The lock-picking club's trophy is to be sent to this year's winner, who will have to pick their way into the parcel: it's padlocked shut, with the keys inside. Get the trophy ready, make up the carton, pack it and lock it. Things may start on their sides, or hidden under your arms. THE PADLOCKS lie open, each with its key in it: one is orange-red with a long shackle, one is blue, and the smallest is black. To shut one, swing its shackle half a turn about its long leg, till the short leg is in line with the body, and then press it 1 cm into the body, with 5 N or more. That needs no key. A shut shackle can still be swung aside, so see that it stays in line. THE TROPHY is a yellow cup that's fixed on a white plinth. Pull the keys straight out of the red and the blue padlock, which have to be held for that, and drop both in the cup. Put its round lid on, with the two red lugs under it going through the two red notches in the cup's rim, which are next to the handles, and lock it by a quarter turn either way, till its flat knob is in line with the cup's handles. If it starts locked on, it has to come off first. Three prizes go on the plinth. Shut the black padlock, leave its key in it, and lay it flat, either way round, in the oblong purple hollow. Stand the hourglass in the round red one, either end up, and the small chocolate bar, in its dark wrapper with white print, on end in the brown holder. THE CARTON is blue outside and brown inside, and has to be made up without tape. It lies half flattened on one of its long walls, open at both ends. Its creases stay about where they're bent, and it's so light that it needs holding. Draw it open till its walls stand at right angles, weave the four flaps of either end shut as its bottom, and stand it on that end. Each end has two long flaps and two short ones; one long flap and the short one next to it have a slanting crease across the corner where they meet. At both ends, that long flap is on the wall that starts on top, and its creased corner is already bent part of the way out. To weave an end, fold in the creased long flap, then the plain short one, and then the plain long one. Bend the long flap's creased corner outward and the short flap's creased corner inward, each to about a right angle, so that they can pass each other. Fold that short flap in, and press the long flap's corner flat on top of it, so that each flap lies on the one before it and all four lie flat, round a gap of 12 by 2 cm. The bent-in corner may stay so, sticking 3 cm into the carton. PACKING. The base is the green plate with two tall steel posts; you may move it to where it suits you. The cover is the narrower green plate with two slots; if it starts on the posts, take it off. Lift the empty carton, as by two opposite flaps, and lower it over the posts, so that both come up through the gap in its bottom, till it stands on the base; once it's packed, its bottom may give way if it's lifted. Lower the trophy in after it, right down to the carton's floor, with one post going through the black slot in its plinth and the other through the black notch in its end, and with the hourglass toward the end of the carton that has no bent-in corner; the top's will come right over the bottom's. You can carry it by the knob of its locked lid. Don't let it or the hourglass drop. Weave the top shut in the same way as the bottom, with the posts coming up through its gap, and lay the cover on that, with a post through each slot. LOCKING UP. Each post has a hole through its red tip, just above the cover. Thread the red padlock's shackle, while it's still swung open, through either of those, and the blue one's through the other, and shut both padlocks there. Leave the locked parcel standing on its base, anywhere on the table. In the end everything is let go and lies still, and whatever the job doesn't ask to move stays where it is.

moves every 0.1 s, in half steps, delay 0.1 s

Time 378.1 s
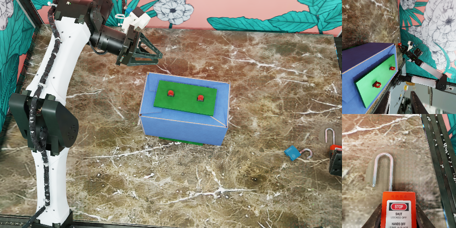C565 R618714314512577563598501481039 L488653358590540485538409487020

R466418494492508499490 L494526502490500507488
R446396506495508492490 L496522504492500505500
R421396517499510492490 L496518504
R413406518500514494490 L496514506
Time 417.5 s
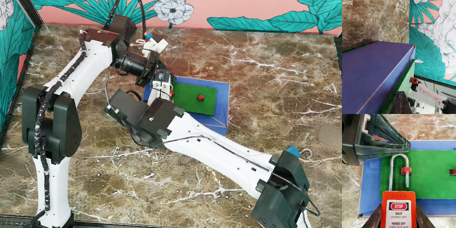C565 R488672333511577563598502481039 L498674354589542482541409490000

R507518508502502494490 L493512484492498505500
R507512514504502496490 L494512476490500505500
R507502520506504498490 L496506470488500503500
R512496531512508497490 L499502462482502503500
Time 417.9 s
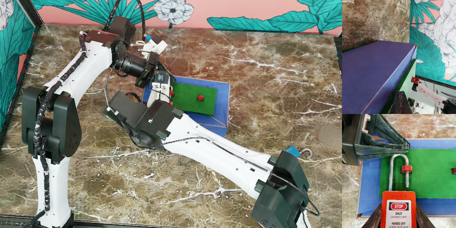C565 R487673332511577563598502481039 L497675354589542482541409491000

R517490543516512499490 L503502454476504506500
R519488549518512499490 L506504439468506506500
R522486553520514499490 L509504425460506507500
R522486551520514499490 L509504431464506506500
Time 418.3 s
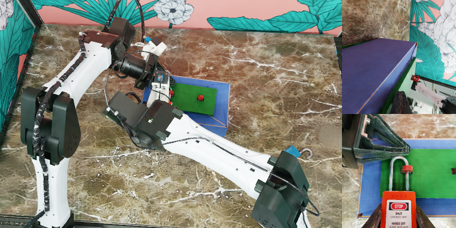C565 R487673333511577563598502481039 L497675352589542481541409494000

R519486549518512499490 L510504439468506506500
R519486547518512499490 L510504443470506506500
R519486547518512499490 L510504443470506506500
R514494533512508497490 L507504455478504505500
R507502520506504498490 L506504470486502505500
R504500506502502498490 L500500494498500502500
R500498494496498500490 L495496518512496501500
R500496498 L489492521502496502500
R500496500498500500490 L485490521492498505500
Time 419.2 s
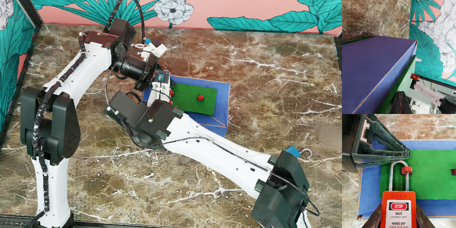C565 R487673333511576564598502481039 L497675351589541480541409495000

L473476520490498505500
R502498496 L455478519486496505500
R504498496 L443480514486496505500
R504500496 L443474516490496503500
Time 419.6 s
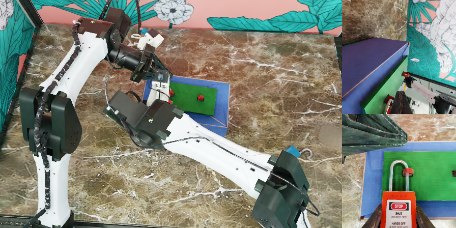C565 R487672333511576565598503480039 L495668354589542480542409495000

R504500494 L459474517500500500500
R504500494 L475476514508502499500
R504500494 L489494511506502500500
R504500494 L495508510504502500500
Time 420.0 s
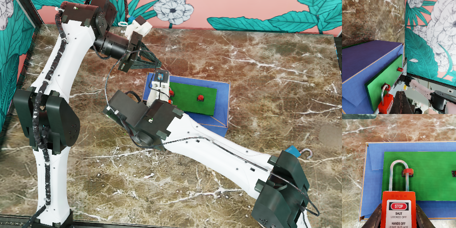C565 R487672334511576565598503480039 L488659358589542483541409492000

R504500494 L497520510
R504500494 L497524512
R504500494 L497524510
R504500494 L497522510
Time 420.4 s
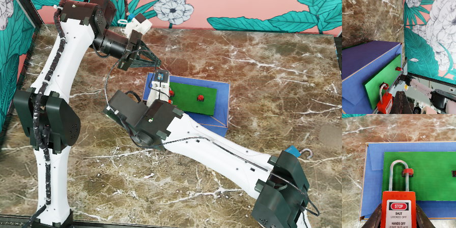C565 R487672334511576565598503480039 L488658358589542483541409490000

R504502494 L497522512
R502506496 L497522510
R502508496 L497522512
R502508496 L497522510
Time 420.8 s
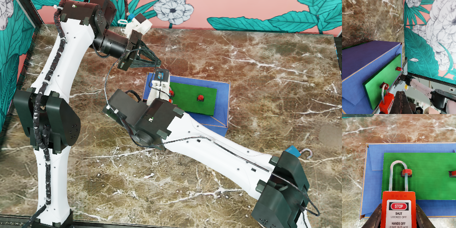C565 R487671333511576564598503480039 L488658358589542483541409490000

R500510496 L497522512
R502510496 L497522512
R502510496 L497522512
R502510496 L497522512
R500510496 L497522510
R500510496 L497520510
R500510496 L497520512
R505522514500502496490 L497520512
R510536533504504494490 L497520512
R511538537504504494490 L497522510
R510542533504502494490 L497522510
R508546526501500490490 L497520510
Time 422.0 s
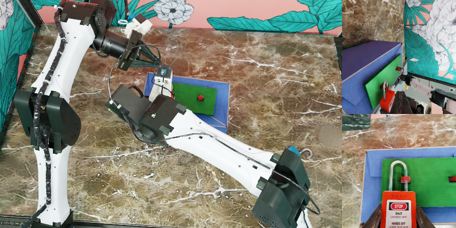C565 R488671337511575565597505478039 L488659358589542483541409490000

R505548520499498488490 L497518510
R505544520499498488490 L497518508
R509544519499498488490 L497518508
R509542515499498488490 L497516508
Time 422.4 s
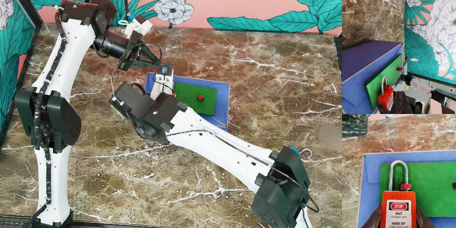C565 R489672339511574566598505478039 L488659358589542483541409490000

R507542510497498488490 L497516508
R502524500497498492490 L497516508
R499510490496498496490 L497516508
R499510492 L497516508
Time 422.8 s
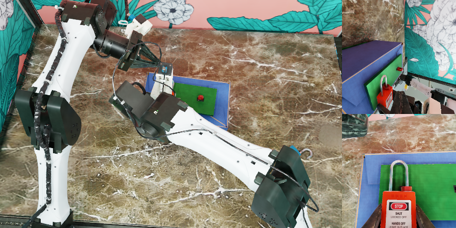C565 R489673340511574566598504479039 L488659358589542483541409490000

R499510492 L497516508
R502510494 L497516508
R500510494 L497514508
R500512494 L497516508
R500512494 L497516508
R500512496 L497516508
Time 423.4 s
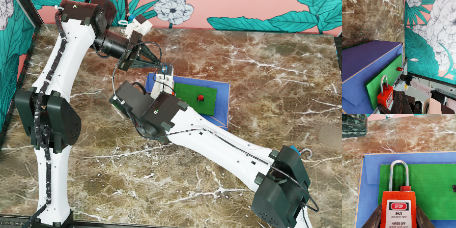C565 R489673339511574566598504479039 L488659358589542483541409490000

R500512496 L497516508
R500512496 L497516508
R500512496 L497516508
R500512496 L497514508
R500512496 L497516508
R500512496 L497516508
R496506494496496498490 L495524508
R492502495496496500490 L495532508498498504500
R492502497 L495530508
R492502499 L495522510
R496508500498498498516 L495508510502498502500
R498516500496498498516 L497500510502498500500
